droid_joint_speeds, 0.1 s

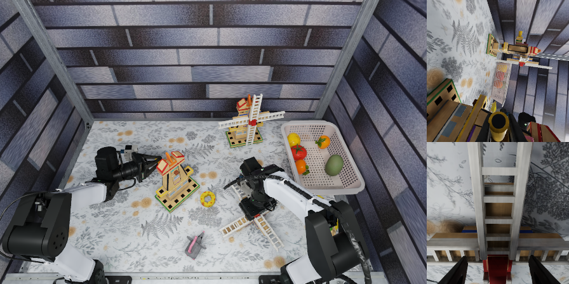R joints 23 86 55 -58 0 -7, 228 -210 55, 0 0 -100, 50 -87 0, 65. L joints -4 93 41 30 49 -76, 392 147 144, 54 -80 -25, 19 -17 97, 18. Camera -120 -59 874, 64 0 -77, 0 -100 0

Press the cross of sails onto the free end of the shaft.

[0.00, -0.01, -0.01, 0.00, 0.00, 0.00, 0.29, 0.00, 0.00, 0.00, 0.00, 0.00, 0.00, 1.00]
